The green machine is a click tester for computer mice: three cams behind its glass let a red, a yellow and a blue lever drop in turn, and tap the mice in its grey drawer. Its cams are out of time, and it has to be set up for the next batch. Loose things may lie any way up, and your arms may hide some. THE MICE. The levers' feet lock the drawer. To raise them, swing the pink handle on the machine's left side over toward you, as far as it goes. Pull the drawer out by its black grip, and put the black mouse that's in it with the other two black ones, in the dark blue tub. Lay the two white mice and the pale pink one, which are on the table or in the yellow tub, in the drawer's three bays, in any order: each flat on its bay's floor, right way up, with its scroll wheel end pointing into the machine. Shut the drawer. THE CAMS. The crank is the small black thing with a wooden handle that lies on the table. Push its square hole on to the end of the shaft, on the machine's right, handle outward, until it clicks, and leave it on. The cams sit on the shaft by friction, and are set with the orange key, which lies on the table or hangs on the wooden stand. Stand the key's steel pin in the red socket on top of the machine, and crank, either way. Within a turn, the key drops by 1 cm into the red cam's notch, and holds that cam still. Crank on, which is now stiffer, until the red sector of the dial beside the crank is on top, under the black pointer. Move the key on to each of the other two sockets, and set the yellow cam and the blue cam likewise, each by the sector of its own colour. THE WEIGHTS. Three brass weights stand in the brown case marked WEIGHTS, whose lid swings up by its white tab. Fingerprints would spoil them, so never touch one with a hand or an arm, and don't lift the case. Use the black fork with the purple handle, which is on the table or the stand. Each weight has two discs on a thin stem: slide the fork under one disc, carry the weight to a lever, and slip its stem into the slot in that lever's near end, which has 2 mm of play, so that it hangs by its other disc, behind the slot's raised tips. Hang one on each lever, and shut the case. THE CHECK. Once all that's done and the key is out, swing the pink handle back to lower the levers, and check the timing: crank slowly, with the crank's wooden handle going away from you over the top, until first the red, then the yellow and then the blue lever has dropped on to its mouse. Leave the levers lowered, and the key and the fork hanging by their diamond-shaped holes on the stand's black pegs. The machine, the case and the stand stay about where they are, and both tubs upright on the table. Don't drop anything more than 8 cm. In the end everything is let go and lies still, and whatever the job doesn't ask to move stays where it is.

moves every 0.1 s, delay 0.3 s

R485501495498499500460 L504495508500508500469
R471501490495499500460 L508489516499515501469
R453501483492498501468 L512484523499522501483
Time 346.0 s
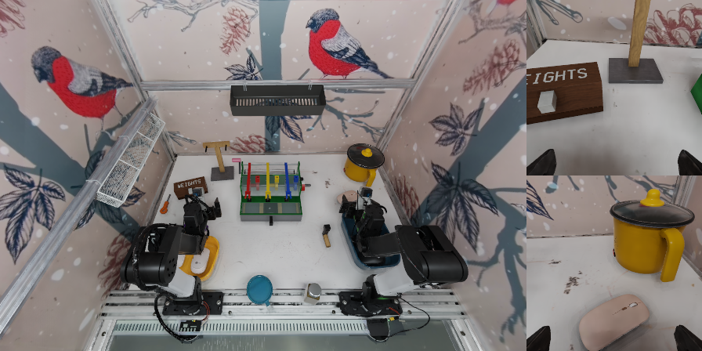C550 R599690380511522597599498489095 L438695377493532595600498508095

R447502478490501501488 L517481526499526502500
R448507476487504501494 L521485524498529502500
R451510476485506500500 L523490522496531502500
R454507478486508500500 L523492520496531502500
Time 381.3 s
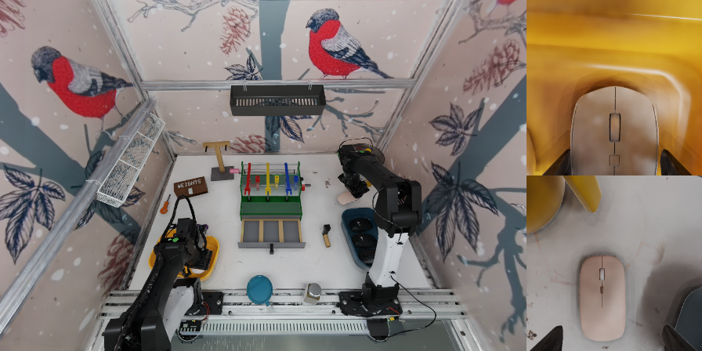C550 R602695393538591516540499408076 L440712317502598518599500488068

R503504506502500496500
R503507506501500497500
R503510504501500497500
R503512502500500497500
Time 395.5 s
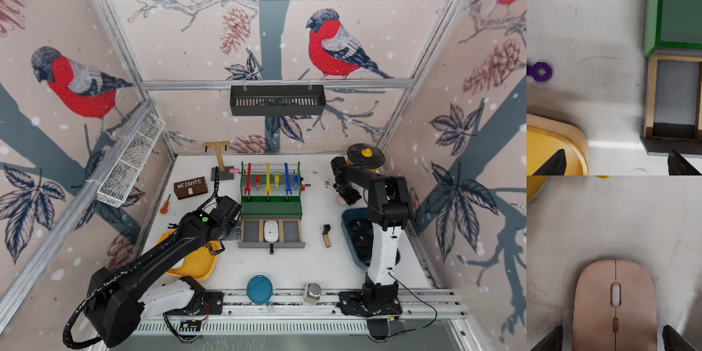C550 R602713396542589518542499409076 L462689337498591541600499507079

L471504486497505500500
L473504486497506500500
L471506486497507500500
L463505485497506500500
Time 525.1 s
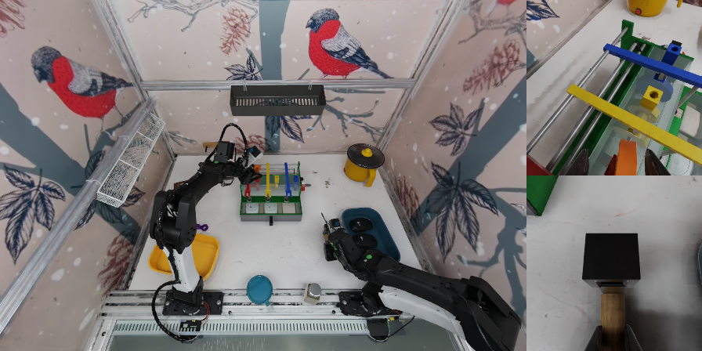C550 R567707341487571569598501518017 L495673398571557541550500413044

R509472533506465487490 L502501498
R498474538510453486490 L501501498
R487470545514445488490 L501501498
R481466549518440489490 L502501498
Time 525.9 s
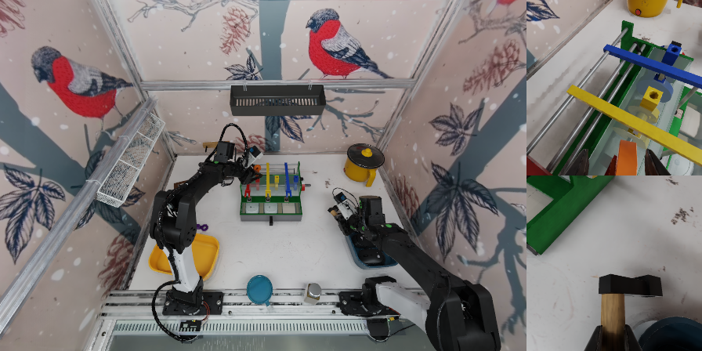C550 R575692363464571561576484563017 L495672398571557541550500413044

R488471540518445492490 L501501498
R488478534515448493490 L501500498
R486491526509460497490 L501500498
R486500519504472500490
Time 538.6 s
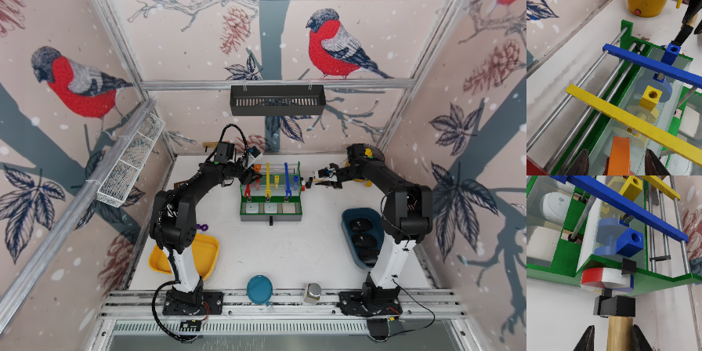C550 R557682394425561523491455589029 L495673397572557541550500413044

R515501512503504499500
R515501512503504499500
R515500512503504499500
R515500512503504499500
R515501512503504499500
R515500512503504499500
R515501512503504499500
R515501512503504499500
R515501512503504499500
R515500512503504499500
R515500512503505499500
R513500511502504499500
R512500510502503499500
R512501510502503499500
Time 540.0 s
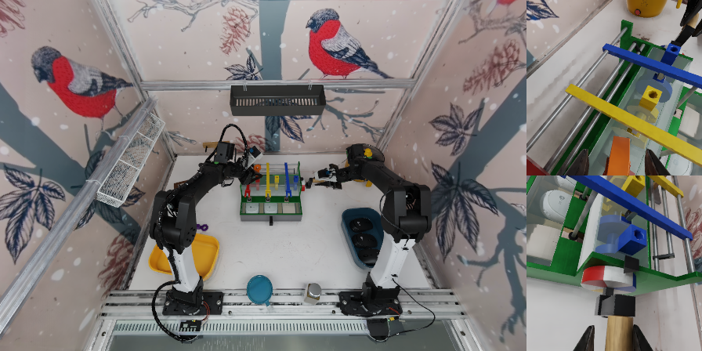C550 R557682395425561523491455589029 L495673397572557541550500413044

R511501509502503499500
R511501508502503499500
R511500508502504499500
R511500508502503499500
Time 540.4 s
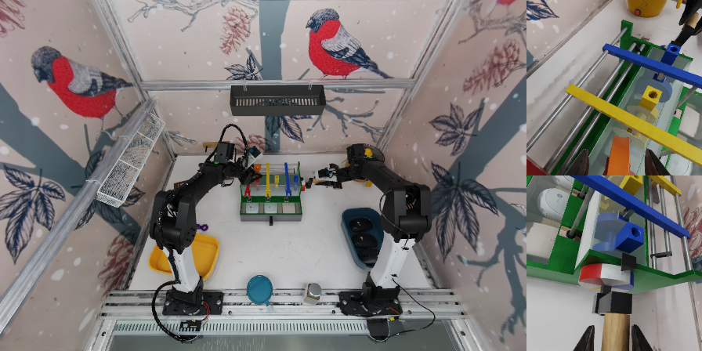C550 R557682395425561524491454589029 L495673397572557541550500413044

R511500508502503499500
R514501509502503499500
R517501509502503499500
R517501509501503499500
R518501509501503499500
R518501508501503499500
R517502506500503499500
R515502506
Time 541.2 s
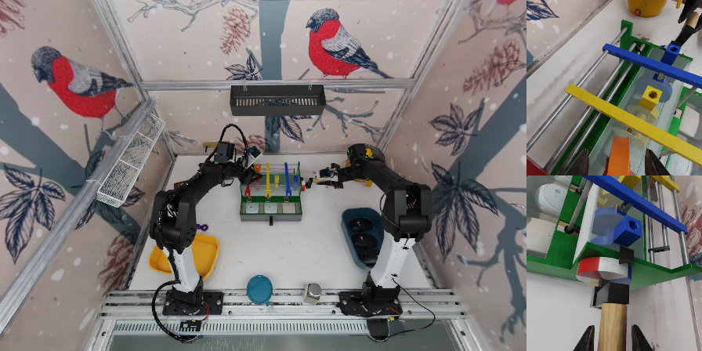C550 R559682396425561525491453588029 L495673397572557541550500413044

R512501506
R510501505
R510501505
R510501505
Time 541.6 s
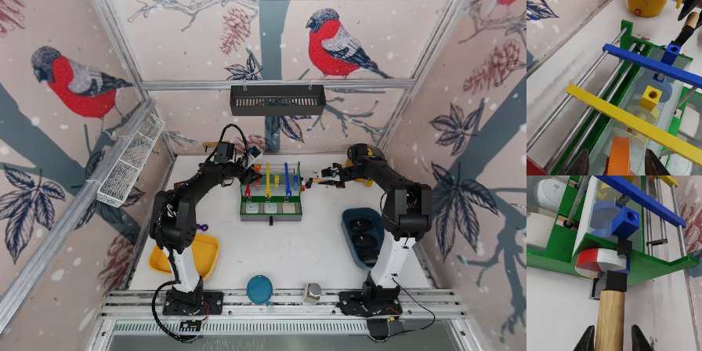C550 R561682397425561525491454588029 L495673397572557541550500413044

R510501505
R510501505
R510501505
R509501505
R506501504
R503500502
hold
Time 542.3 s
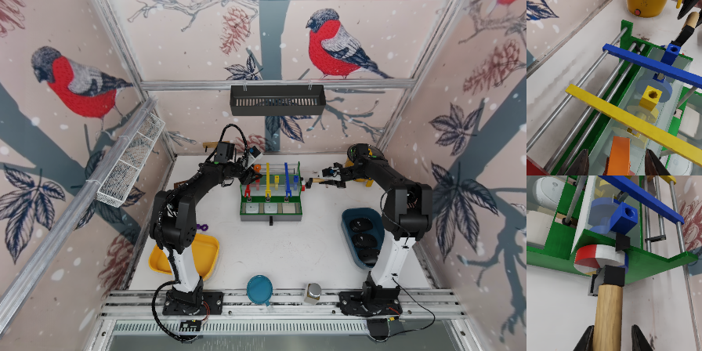C550 R562683398426561526493454588029 L495673397572557541550500413044

hold
R501501501501500499491
R501501501501500499491
R501501501500500499483
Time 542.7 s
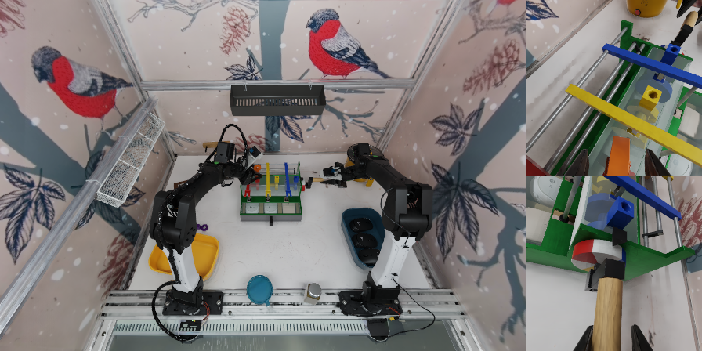C550 R563682398426561526493454588029 L495673397572557541550500413044

R501501501500500499486
R501500501500501499487
R501500501501501499491
R501501501501501499491
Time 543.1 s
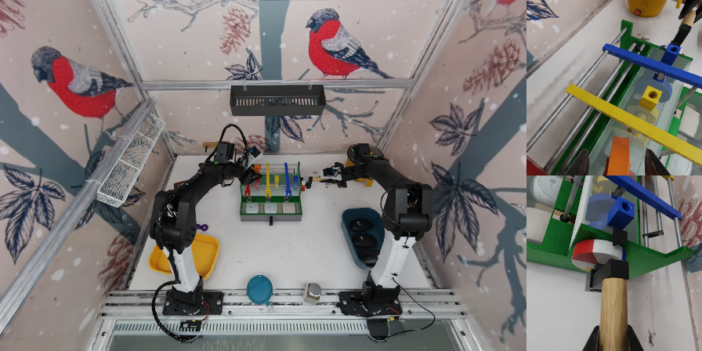C550 R563682398426561526493454588019 L495673397572557541550500413044

R501501501501500499492
hold
hold
hold
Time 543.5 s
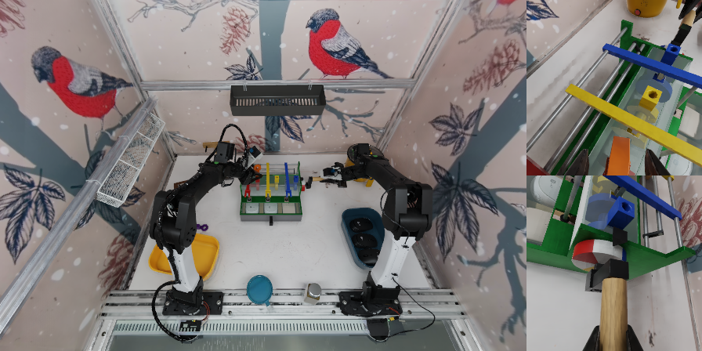C550 R563682398426561526493454588019 L495673397572557541550500413044

R499500501
R496500501
R494500501
R494500501
R491500501
R489500501
R487500500
R486500498
R486500497
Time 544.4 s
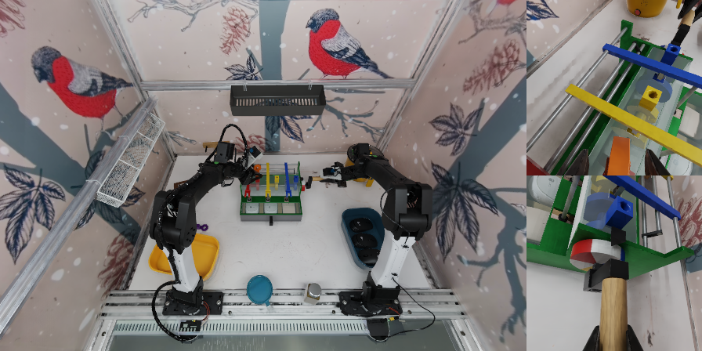C550 R562682399426562527493453588019 L495673397572557541550500413044

R486500496
R487500494
R487500494
R488500494
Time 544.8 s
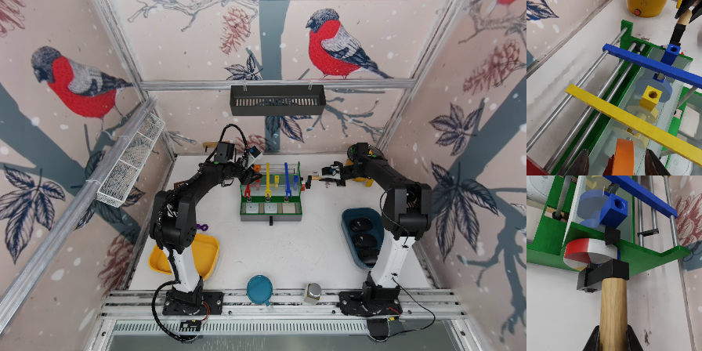C550 R562682400427562529494452588019 L495673397572557541550500413044

R488500494
R488500494
R488500494
R489500494
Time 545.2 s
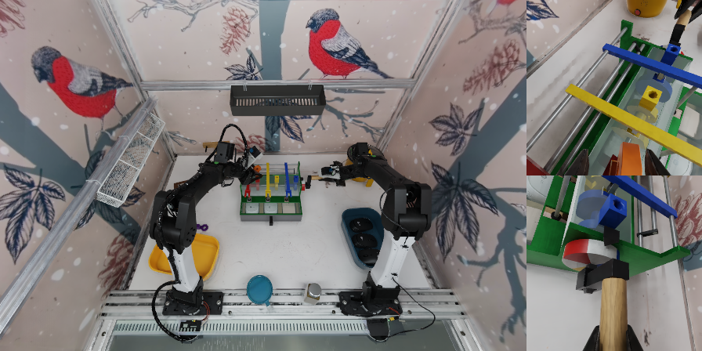C550 R562682400427562529494452588019 L495673397572557541550500413044

R494500495
R495501495
R495500495
R495500495
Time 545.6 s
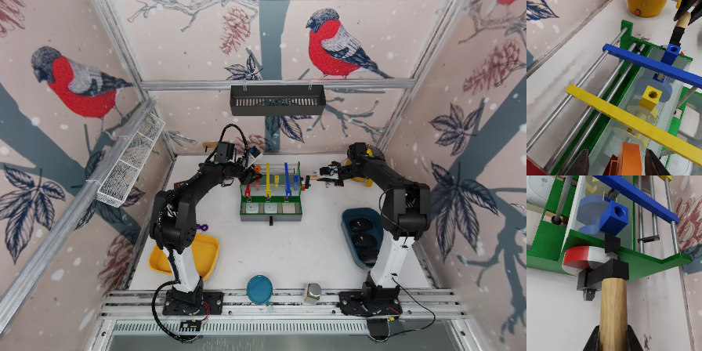C550 R560682399427562528494452588019 L495673397572557541550500413044

R495500496
R495500496
R495500496
R495500496
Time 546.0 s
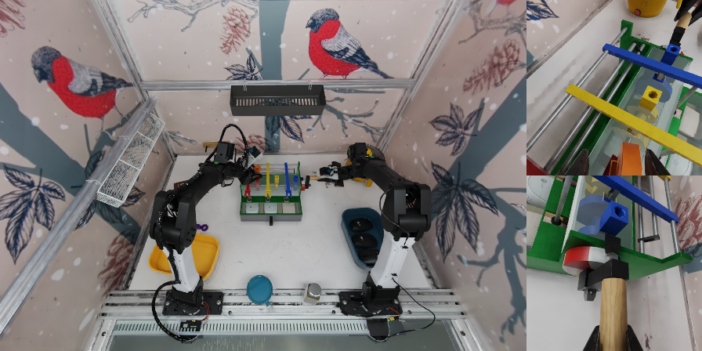C550 R560682399427562529494452588019 L495673397572557541550500413044

R495500496
R495500496
R495500496
R496501496
R496501496
R496501496
R496501496
R499501497
R502500498
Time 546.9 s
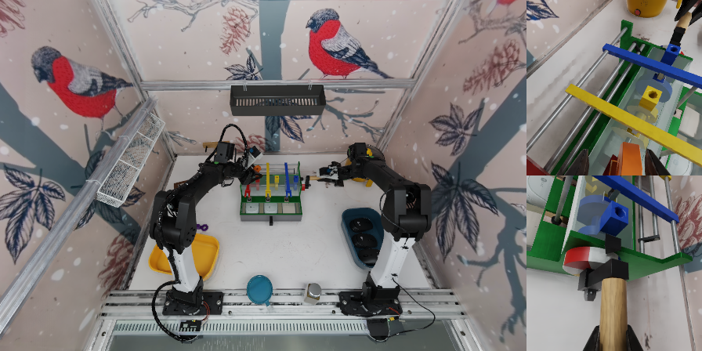C550 R560682399427562529494452587019 L495673397572557541550500413044

R503500499
R506499501
R509499501
R510499502
R510499503
R509499504
R509499505
R510499506
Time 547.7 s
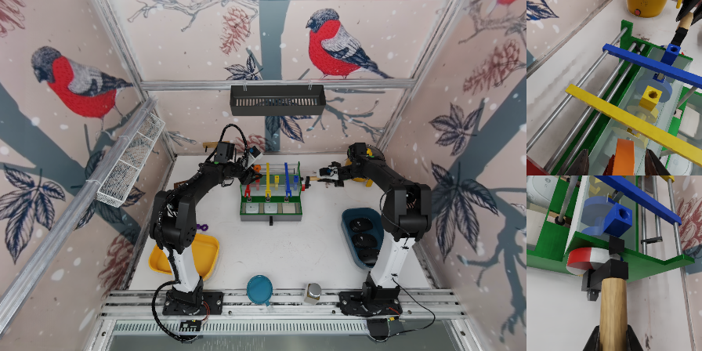C550 R560682398427563528492452588019 L495673397572557541550500413044

R509499506
R509499506
R509499506
R509499506
R509499506
R510499506
R509499506
R509499507
R509499507
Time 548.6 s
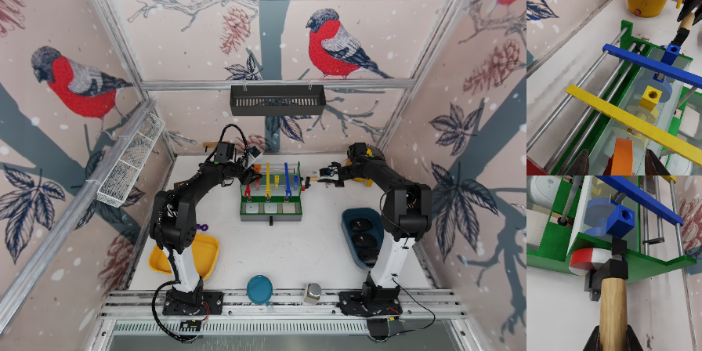C550 R560682398427563527492453588019 L495673397572557541550500413044

R509499507
R509499507
R509499507
R505500509498503502490 L500500500500500500492
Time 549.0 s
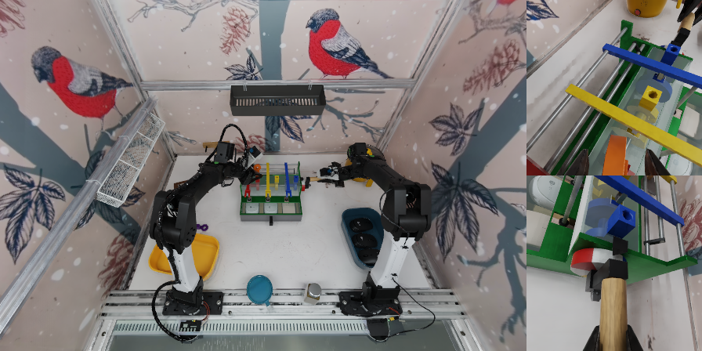C550 R560682398427563526492453588019 L495673397572557541550500413044

R500502510496503502490 L500500500500500500492
R499507519493504501490 L501502499500500500484
R501513528492505501490 L502504499500500500485
R501523530491505501490 L501504499500500500490
R501531525490505501490 L500504500
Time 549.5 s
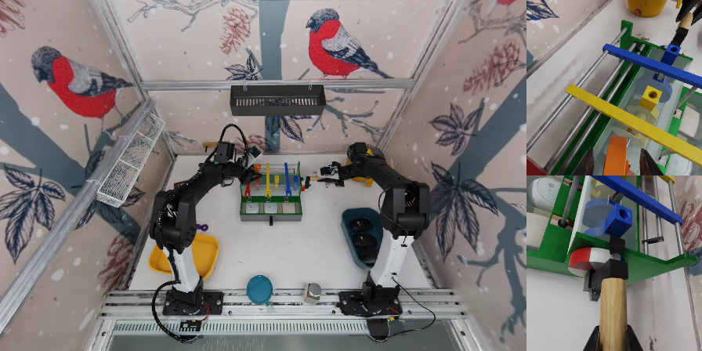C550 R560683400426562525493456590019 L495673397572557541550500413031

R501536514491504500490 L500504500
R501540507494503500490 L500504499
R501540496496503499490 L499504500
R501542487497502499490 L499504500
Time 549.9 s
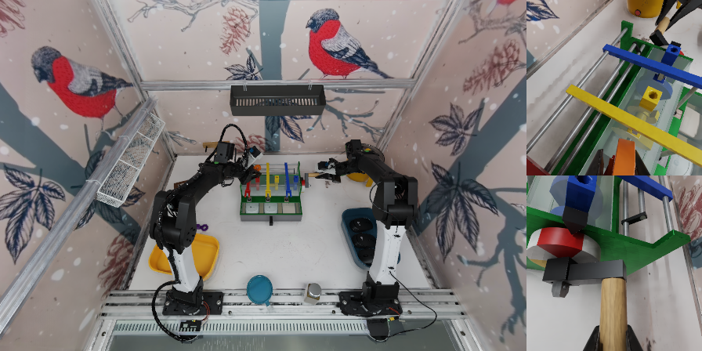C550 R560690409425562523496462592019 L495673398572556541550500413022

R501540476496502499490 L500504499
R501533467496501499490 L500504499
R501515464 L500504499
R502500471505502497490 L499504499
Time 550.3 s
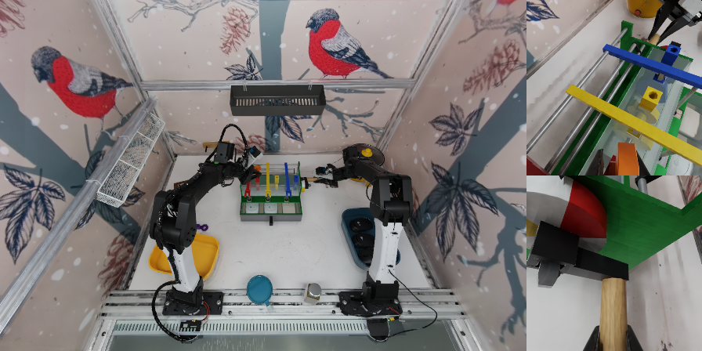C550 R560702407426563523498463593019 L495673398572556541550500413022

R502491473505502497490 L499504500
R502484471504501497490 L499504499
R502476476503501496490 L500503499
R502469479503501497490 L500503499
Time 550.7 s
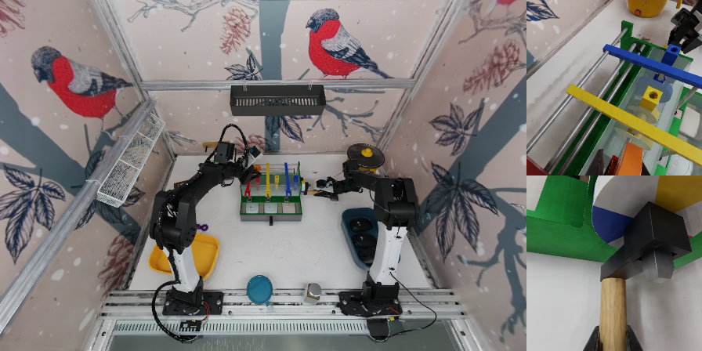C550 R560706394424562520498468595019 L495673397572556541550500413022

R502463487502501497490 L500503500
R501459493502501497490 L500503500
R501458504 L499503500
R501453513 L500503500
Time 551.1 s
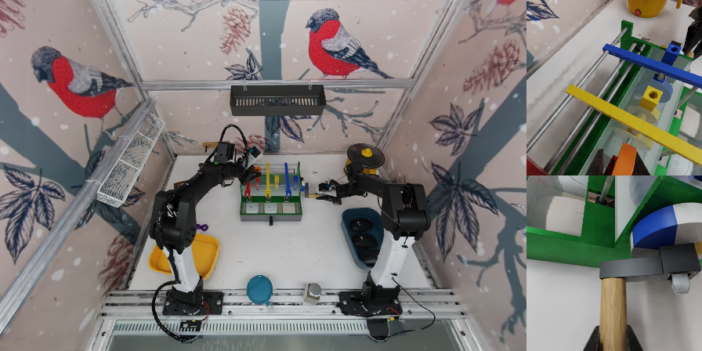C550 R560699387425563520498467594019 L495673397572556541550500413022

R500455524504501499490 L500503500
R500459535506501499490 L500503499
R500474544507501499490 L500503500
R500490545505501499490 L499503500
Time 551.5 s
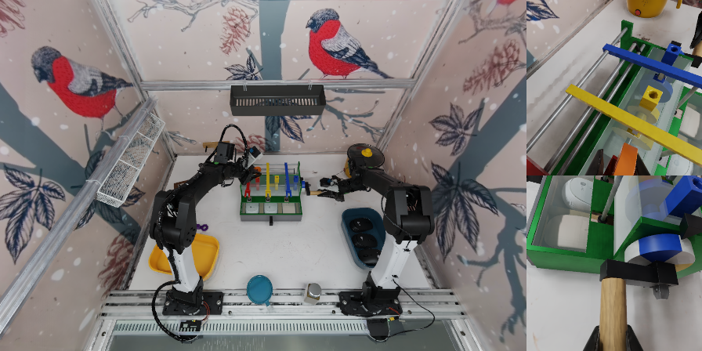C550 R560690387426565517498472596019 L495673397572556541550500413022

R500506540503501499490 L500503500
R500516538 L499503500
R500527531 L500503499
R500535526 L499503500
